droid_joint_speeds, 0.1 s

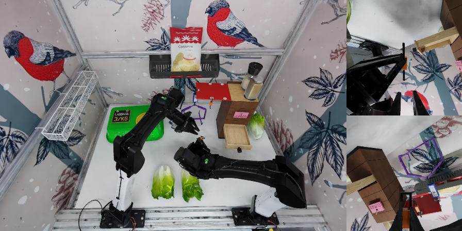R joints 64 92 61 -23 71 -99, 296 -64 203, 93 -24 -27, 34 82 46, 10. L joints -31 120 126 -78 53 -96, 310 -42 261, -26 -77 -58, 86 -46 23, 15. Camera -130 67 884, 66 0 -75, -2 -100 -1

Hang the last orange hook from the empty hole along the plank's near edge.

[0.00, 0.00, 0.00, 0.00, 0.00, 0.00, 1.00, 0.00, 0.02, 0.03, -0.03, 0.01, 0.03, 0.84]
